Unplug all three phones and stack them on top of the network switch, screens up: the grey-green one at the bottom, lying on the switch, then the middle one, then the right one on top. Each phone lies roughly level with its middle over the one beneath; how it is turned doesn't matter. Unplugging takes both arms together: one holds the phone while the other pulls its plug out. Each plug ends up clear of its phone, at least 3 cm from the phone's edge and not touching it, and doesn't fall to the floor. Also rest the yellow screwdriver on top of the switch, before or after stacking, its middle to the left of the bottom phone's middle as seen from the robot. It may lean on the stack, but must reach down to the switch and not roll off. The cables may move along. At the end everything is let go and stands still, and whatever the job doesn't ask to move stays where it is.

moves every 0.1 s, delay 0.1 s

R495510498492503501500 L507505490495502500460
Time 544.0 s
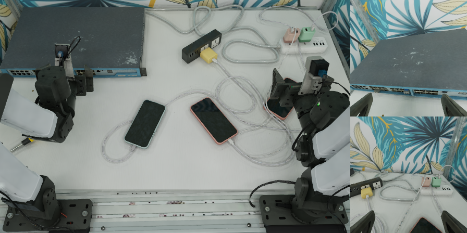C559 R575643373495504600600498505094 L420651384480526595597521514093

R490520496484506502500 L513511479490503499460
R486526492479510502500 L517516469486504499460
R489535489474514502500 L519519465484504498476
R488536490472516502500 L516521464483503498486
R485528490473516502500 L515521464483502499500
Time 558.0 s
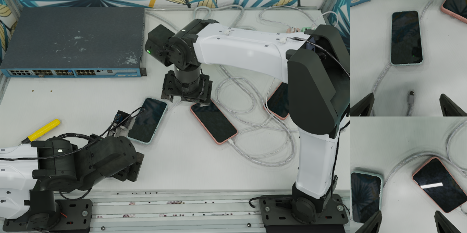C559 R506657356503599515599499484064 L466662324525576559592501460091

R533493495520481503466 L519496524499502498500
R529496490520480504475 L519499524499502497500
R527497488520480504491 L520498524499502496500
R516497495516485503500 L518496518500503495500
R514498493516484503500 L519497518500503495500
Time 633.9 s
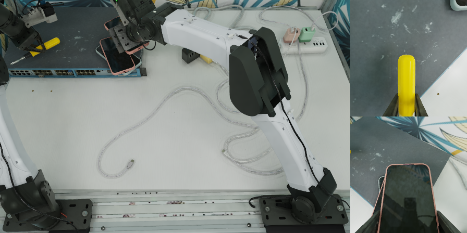C559 R461644407460568561582498557075 L395656406526594520565498424020

R485510490497493501490 L501500502
R486508490498493500490
R486508490498493501490
R486508490498494501490
R487508491498494501490
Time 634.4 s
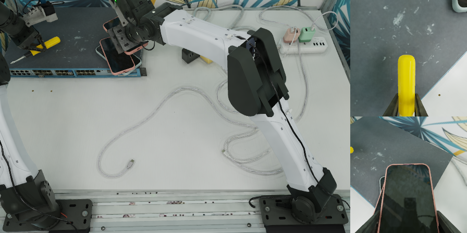C559 R460645407459568560581498558075 L395656407526594520565498424020

R488507492498495501490
R492505495499496501490
R496501498
R499497501
R500497502
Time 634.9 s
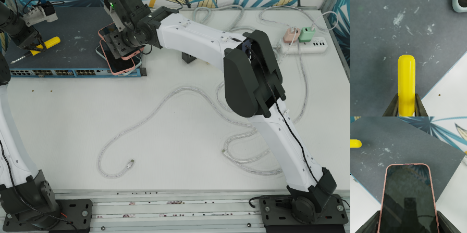C559 R457648404455570556578500563075 L395656407526594520565498424020

R501496503
R501497503
R501497502
R501497502
R501498502
R502499501
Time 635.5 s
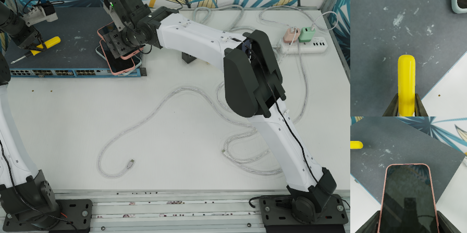C559 R456647404455569557578500563075 L396656407527594520565498424020

R502499501
R502499501
R502499501
R502499501
R502499501
R502499501
hold
R495506501 L500505507
R489512501 L500510514
R485517503 L500515518
R482524503500501500490 L501518517500500501490
R485529499 L503516510
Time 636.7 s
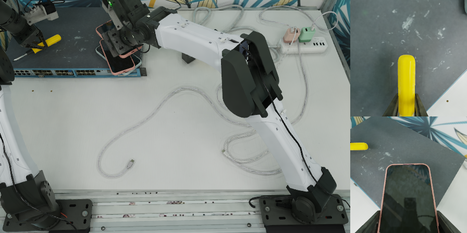C559 R455647406454568558578500562075 L395658411527594521565499424020

R487529496 L502513506
R490523495 L500510504
R492521495 L499511502
R495523495499500499490 L500512499499500501490
R497526493497500498490 L501512497
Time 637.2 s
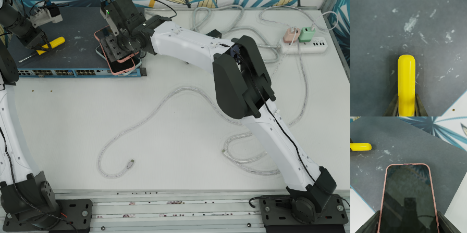C559 R452654407454567558578499562075 L396663414527594520564498423020

R497521493497499498490 L500507498
R496520493498499498490 L500507499
R497521493497499498490 L500504499
R497521493497499498490 L500503499
R497520493497500498519 L500503499499500501531
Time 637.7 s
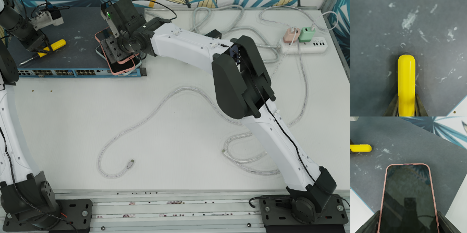C559 R452654407454567558578499562075 L396665413527594520564497423020

R497520493497499498519 L500503499499500501531
R497519493497499498515 L500503499499500501521
R500522491496500496500 L500503499
R502523492495500496500 L499503498
R503517494496500496500 L499503498
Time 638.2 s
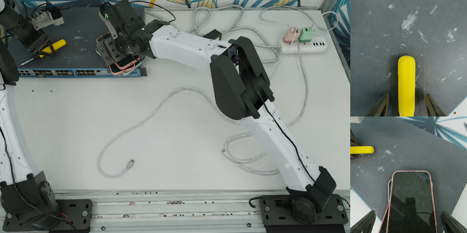C559 R451656406453566559578500562092 L396665413527594520564498423049

R508498494497500497500 L499491494
R512479492 L499477491
R518460485 L499462482
R524438480 L498447473
R532422473503500502500 L499437461
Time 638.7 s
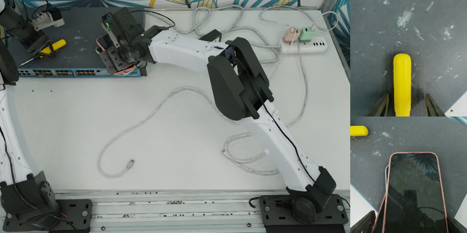C559 R453662403457572555578500562092 L396665412527595518564496423049

R523429482505500504500 L498447469503500501500
R524434479505500504500 L496453463
R523445479504500503500 L494463464
R528454474 L495467458
R519457483503500502500 L494470472
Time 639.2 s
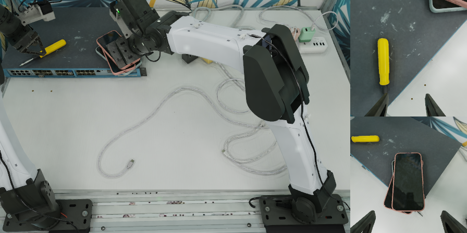C559 R464644393457572554578500563092 L398649398527595517565495424049

R511462491504500503500 L495475485504501500500
R505471497504501503500 L496484494503501500500
R505480498503501502500 L498490495
R504480498503500502500 L498490495
R503478499503500502500 L498490495
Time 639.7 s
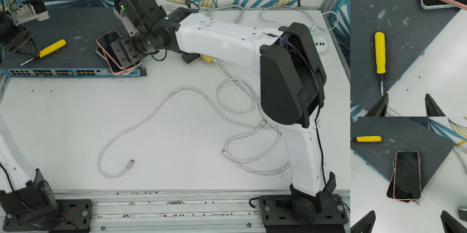C559 R467640390457572555578499563092 L397644394526595519565497424049

R502476500503500503500 L498490496
R502480500503500502500 L499491498
R501488500 L501492499
R500496501 L502495500
L501498501
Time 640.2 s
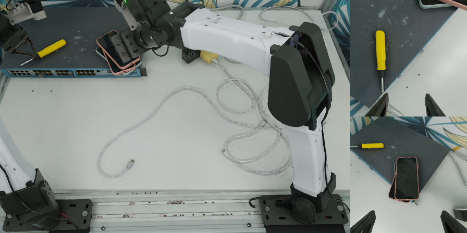C559 R468634389455569557578500562092 L396642392526595519564497423049

R499502501
R499502501
R499501501
R498501501
R498501501
R499501501
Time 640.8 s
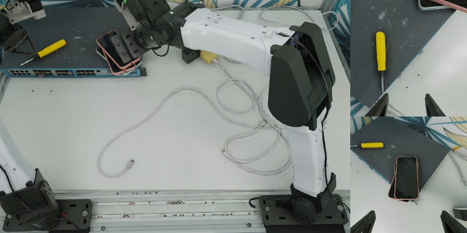C559 R468633389455569557578499562092 L396641392527594520564498423049

R499503501
R499504500
R499504500
R499504500
R499504500
R499503500
R500504500
R500503500
R500503500
R500503501
R500502500
hold
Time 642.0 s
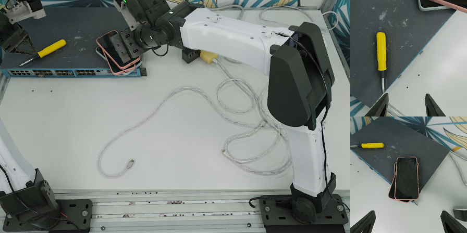C559 R468634389455569557578499562092 L396641393527594520564498423049

hold
hold
hold
hold
hold
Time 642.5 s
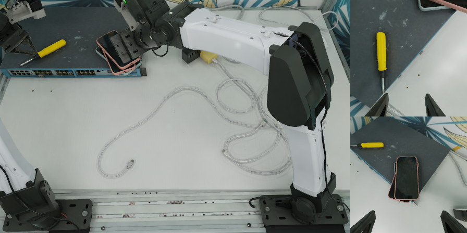C559 R468634389455569557578499562092 L396641393527594520564498423049

done
